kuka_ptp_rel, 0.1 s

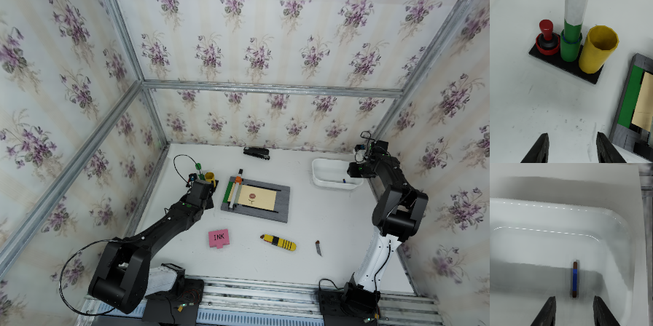R joints -16 126 106 -42 -9 -16, 527 -421 105, 50 2 -87, 5 -100 0, 32. L joints -16 73 37 -14 -18 -29, 328 265 109, 68 13 -72, 29 -95 11, 44. Camera -127 58 889, 65 4 -76, 7 -100 1

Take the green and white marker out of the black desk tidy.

R: GRIP(32.7)
L: PTP_REL {A1 2.25, A2 2.06, A3 -1.16, A4 7.13, A5 2.28, A6 4.04}
L: GRIP(44.3)
